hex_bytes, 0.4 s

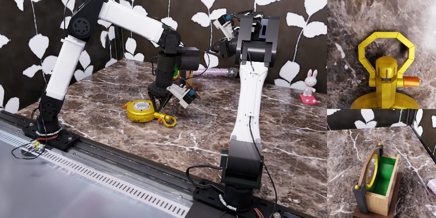R 179 332 1074, -77 31 56, 59 1 81, 32. L -16 466 873, -14 99 9, -48 1 -88, 35. Camera 527, -1 48 88, 100 1 0

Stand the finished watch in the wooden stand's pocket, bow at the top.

800800800800800800AB38057FB8908008008009E2
